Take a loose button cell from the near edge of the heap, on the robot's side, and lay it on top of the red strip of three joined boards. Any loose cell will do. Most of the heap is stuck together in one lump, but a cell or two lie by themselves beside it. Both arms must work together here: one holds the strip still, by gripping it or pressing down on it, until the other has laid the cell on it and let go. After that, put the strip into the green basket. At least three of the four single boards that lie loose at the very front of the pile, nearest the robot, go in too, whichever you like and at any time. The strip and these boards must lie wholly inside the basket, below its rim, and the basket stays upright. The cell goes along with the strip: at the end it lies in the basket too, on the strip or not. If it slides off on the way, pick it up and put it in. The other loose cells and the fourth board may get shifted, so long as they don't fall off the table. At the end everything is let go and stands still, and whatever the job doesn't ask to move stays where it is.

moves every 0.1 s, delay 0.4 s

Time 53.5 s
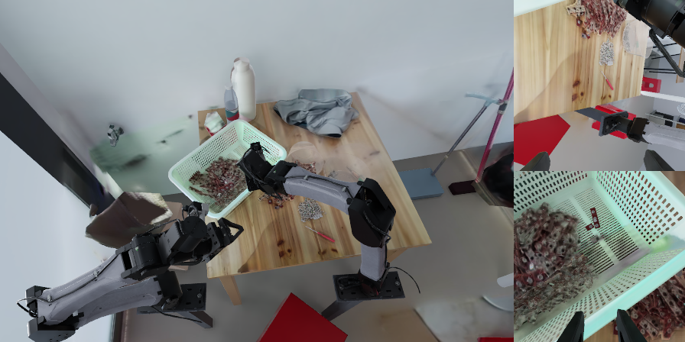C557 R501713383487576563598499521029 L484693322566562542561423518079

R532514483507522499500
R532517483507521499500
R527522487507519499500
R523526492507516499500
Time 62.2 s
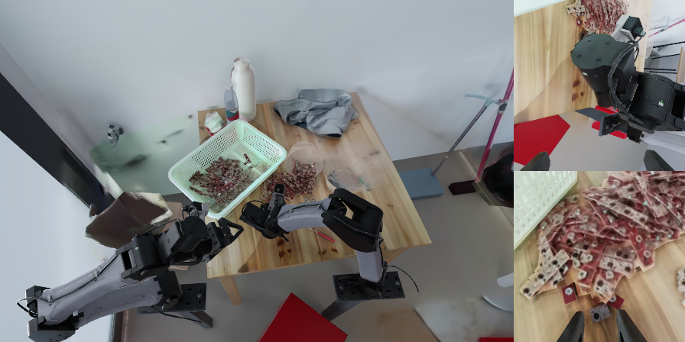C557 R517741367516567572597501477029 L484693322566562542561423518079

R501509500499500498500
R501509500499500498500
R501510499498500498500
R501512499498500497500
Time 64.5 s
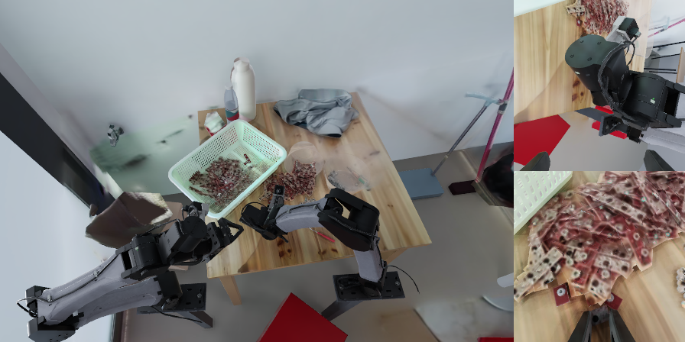C557 R519743367519566573597498477017 L484693322566562542561423518079

R495500501
R495500501
R495500501
R495500501
R495500501
R495500501
R495500501
R496500501
R497501500
R498500500
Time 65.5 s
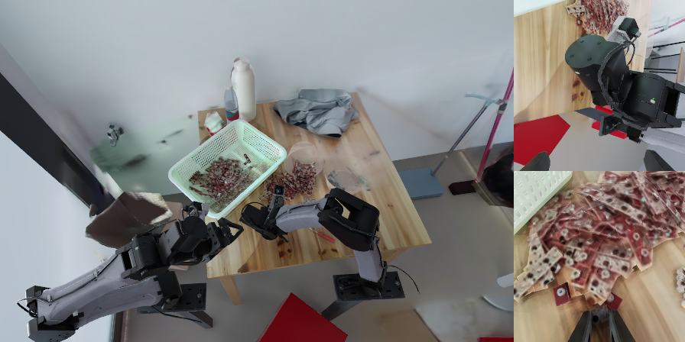C557 R518743367519566572597498477017 L484693322566562542561423518079

R498500500
R498500500
R498500500
R498501500
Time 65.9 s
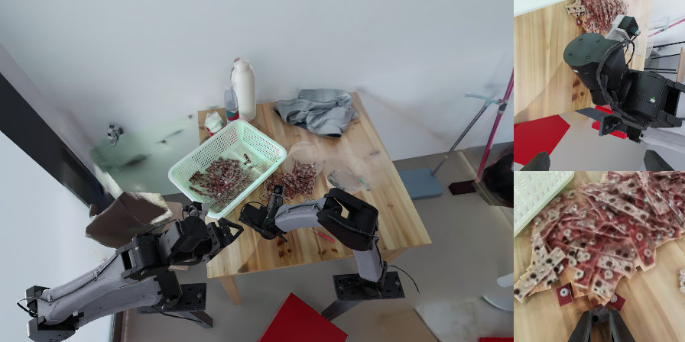C557 R518743368519566572597498477017 L484693322566562542561423518079

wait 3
R498500497
R498500493
R499492492
R499485492
R495464498499498500500
R491443506500497501500
R486428517500495503500
R486421525500493502500
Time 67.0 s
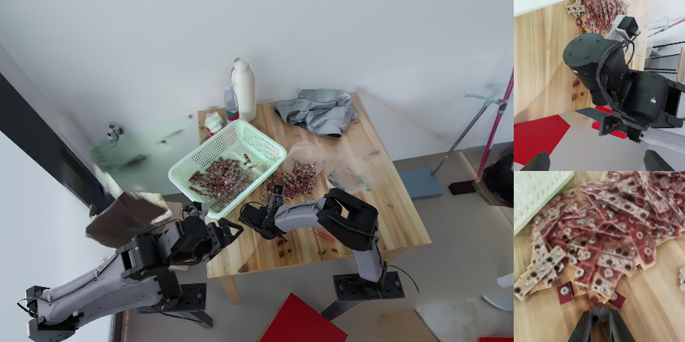C557 R518743367519567572597498476017 L484693322566562542561423518079

R489425530499491500500
R492431531497490498500
R491446529496486497500
R488457528496483497500
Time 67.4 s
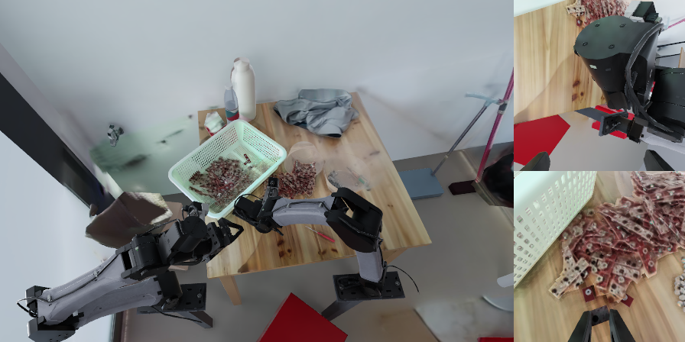C557 R512730369516568571598498480017 L484693322566562542561423518079

R487471526495482497500
R482482529494480497500
R477492533494477497500
R480500526494480497500
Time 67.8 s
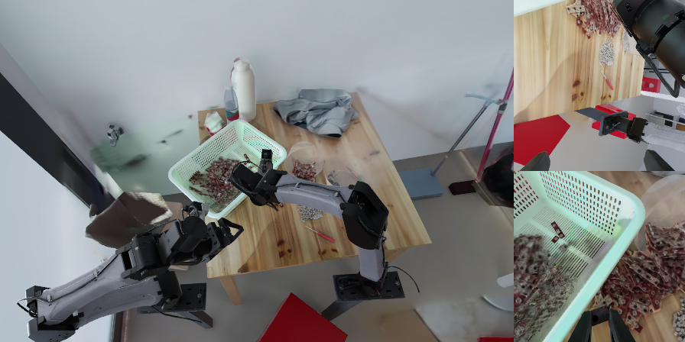C557 R507710381509569572599500488017 L484693322566562542561423518079

R478504527495479498500
R473502530495478500500
R475500527497480502500
R476508528497482502500
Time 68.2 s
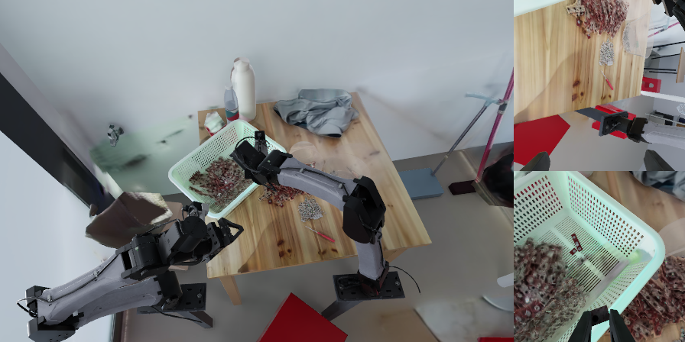C557 R503704391499573568600497504017 L484693322566562542561423518079

R477516526497482502500
R473519529498483503500
R475527527499485503500
R476528525501488504500
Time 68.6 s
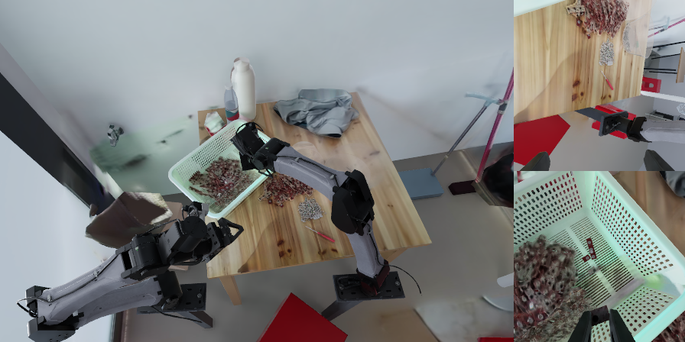C557 R497706399490577563598496520017 L484693322566562542561423518079

R476528524503490506500
R478513520505493507500
R479512523506494508500
R479514525506494508500
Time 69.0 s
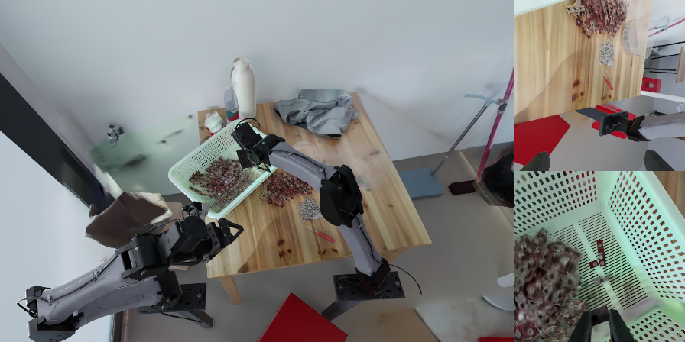C557 R493718406484582554594495534017 L484693322566562542561423518079

R478523528505494508500
R481517524505495507500
R481516523505496507500
R479513524506497507500
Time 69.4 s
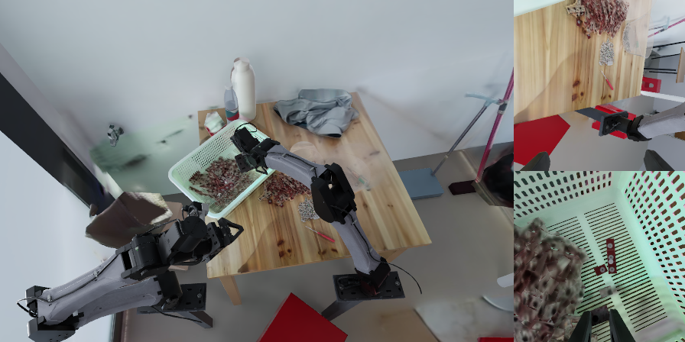C557 R490728409482584551591495540017 L484693322566562542561423518079

R479508524507497508500
R483507521506498507500
R488506513504498505500
R489505508503498504500
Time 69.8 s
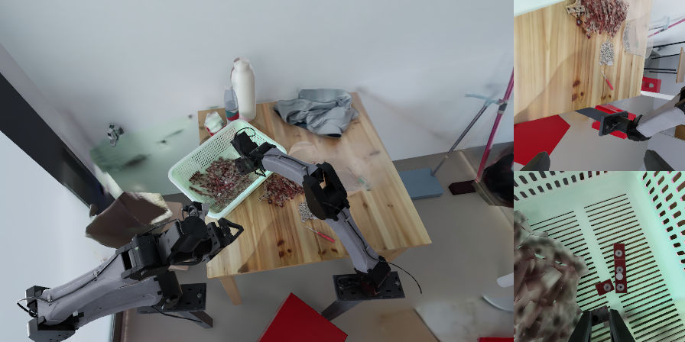C557 R488739413480585550590496543017 L484693322566562542561423518079

R491505505502498504500
R492505504502498504500
R492505504502498504514
R491505504502498504512
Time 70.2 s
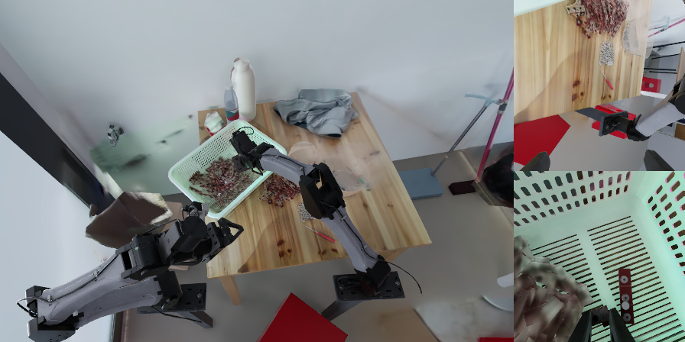C557 R485740418478582553590497543017 L484693322566562542561423518079

R491505504502497503507
R492506503501497503500
R492505504501498503500
R492505503501498503500
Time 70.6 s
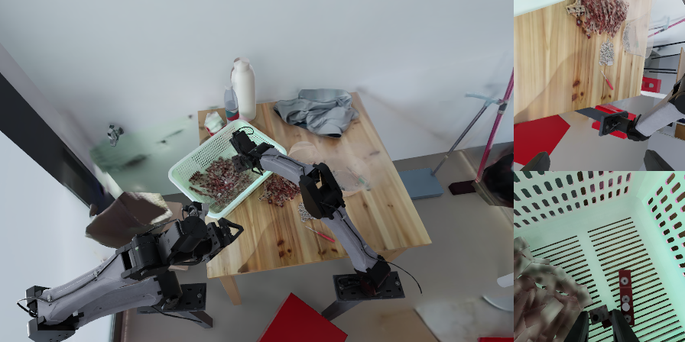C557 R485740418477582553590497543025 L484693322566562542561423518079

R493499501501497503500
R495492499502497504500
R499472493502496504500
R503452487503495504500
R509434479503494505500
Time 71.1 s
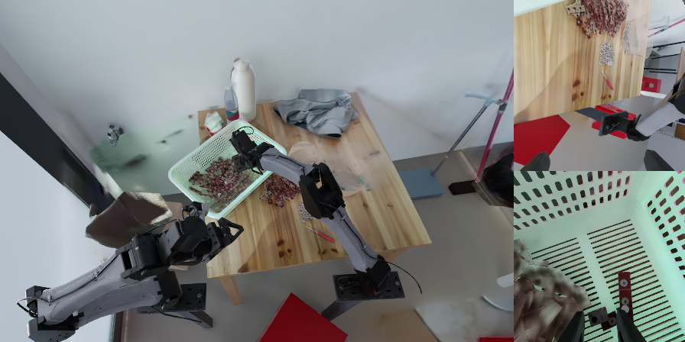C557 R485740419477581553590497543028 L484693322566562542561423518079

R512416477506494507500
R506424485507495508500
R509429480508494508500
R516441471508492507500
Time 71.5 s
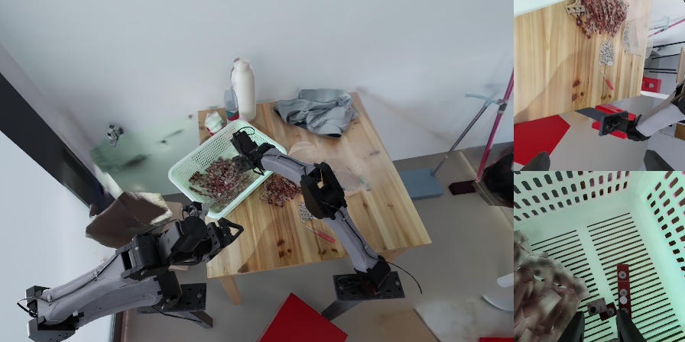C557 R487739416478583552590497544028 L484693322566562542561423518079

R523456463507491506500
R519453467510491510500
R512451475513492513500
R511457477513492513500
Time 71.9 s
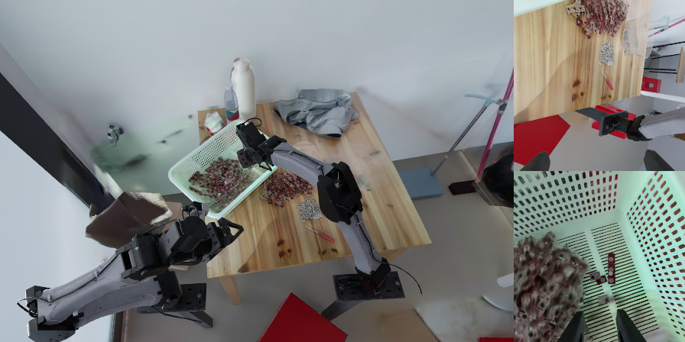C557 R490722411473580554588498547028 L484693322566562542561423518079

R512465476513492513500
R513470475513492513500
R513476475513492513500
R512479477514492513500
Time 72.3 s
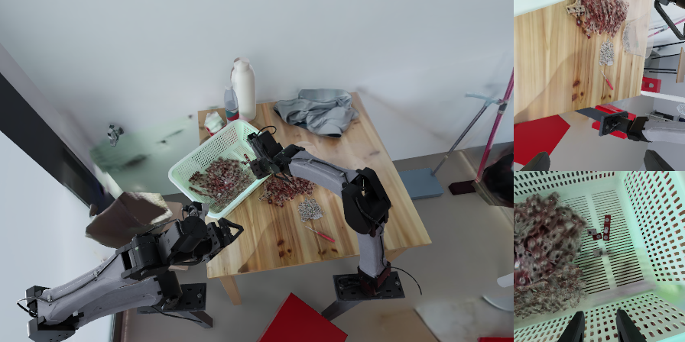C557 R502717395471581550584497553028 L484693322566562542561423518079

R511483478514492513500
R508491483513493513500
R505497487513493513500
R502501490513494513500
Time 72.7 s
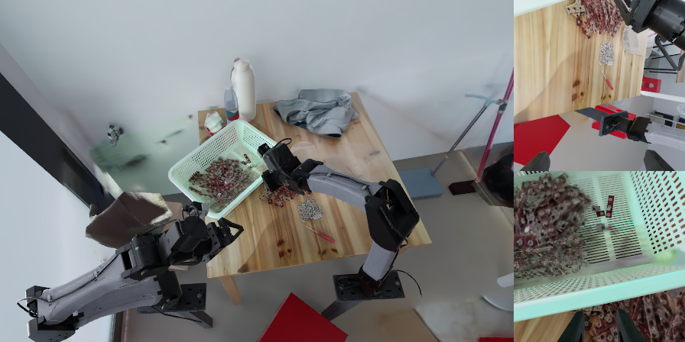C557 R511717384465579551581498558028 L484693322566562542561423518079

R499506493513494512500
R496503497513495513500
R493499502513496513500
R491493505513496513500
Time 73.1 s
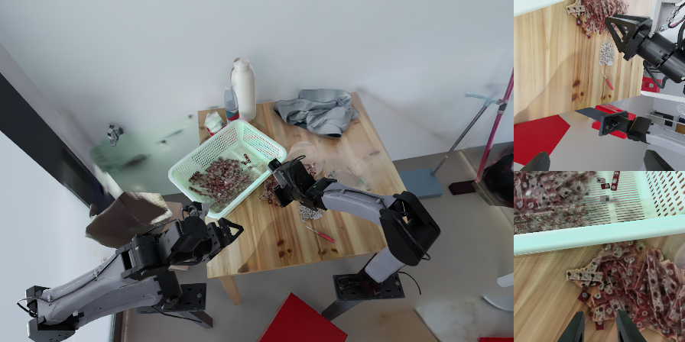C557 R518725375461577550578499563028 L484693322566562542561423518079

R490492506512497512500
R491495505510497510500
R493498504508498509500
R493498503507498508500
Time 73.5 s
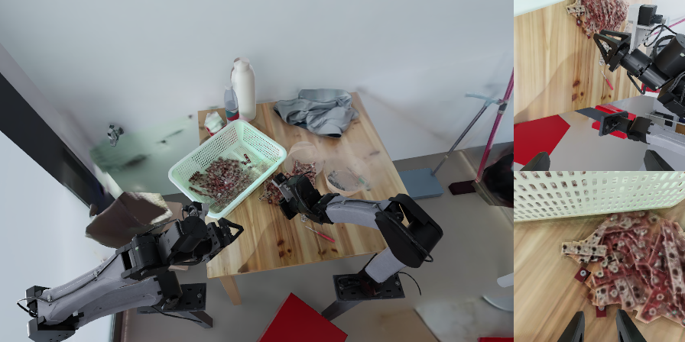C557 R521735370458575551576499565028 L484693322566562542561423518079

R494496503507498508500
R493494503507498508500
R493492503507498507500
R493493503506498507500
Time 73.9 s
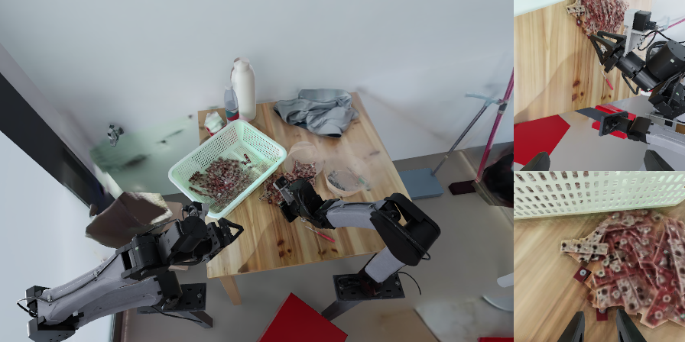C557 R521738369455572553576499565028 L484693322566562542561423518079

R494494502506498507500
R495496501506498506500
R495494501506498506500
R494490503506498506500
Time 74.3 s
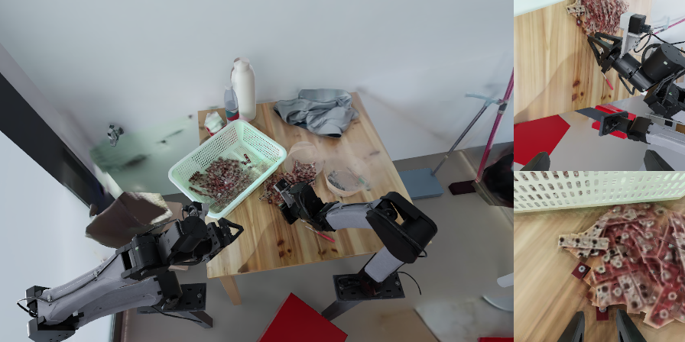C557 R522740369455571554576499565028 L484693322566562542561423518079

R493488504506498507500
R493488503506498506500
R493489503506498506500
R494489503505498506500
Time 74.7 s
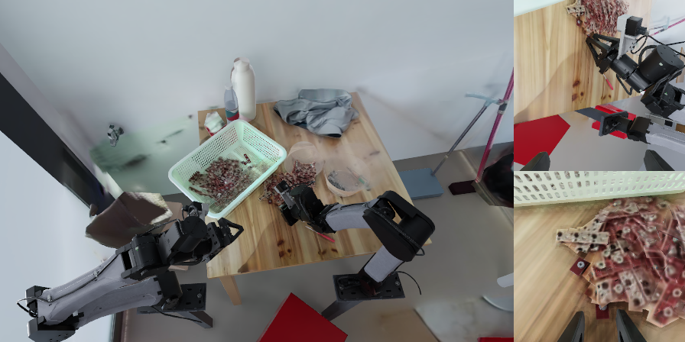C557 R522742369454571554576499565028 L484693322566562542561423518079

R494489503505498506500
R494489502505498506500
R494490502505498506500
R494490502505498506500
